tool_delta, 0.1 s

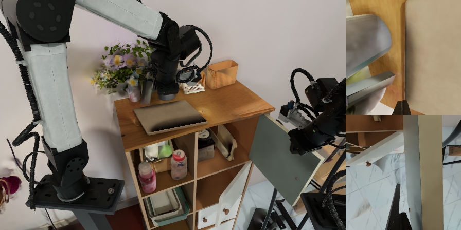R 343 468 416, -12 94 32, 95 1 32, 0. L -52 342 581, -18 86 47, 20 50 -84, 0. Camera 698, -3 60 80, 100 5 0

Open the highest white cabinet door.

R507504497500502497500 L494501507500496502500
